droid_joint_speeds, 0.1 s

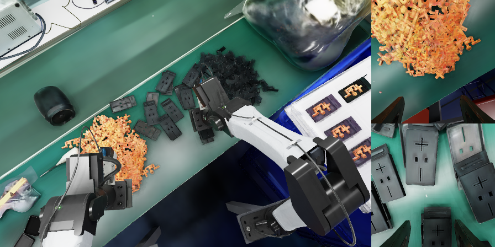R joints 15 102 59 -27 -3 17, 362 -122 35, 32 14 -94, 1 -99 -15, 58. L joints -13 71 52 -62 1 3, 216 180 114, 15 -5 -99, -26 -96 1, 73. Camera 152 -2 779, 27 -8 -96, -31 -95 0

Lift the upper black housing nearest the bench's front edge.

[-0.01, 0.00, 0.01, 0.00, -0.02, -0.02, 0.36, 0.00, 0.00, 0.00, 0.00, 0.00, 0.00, 0.20]
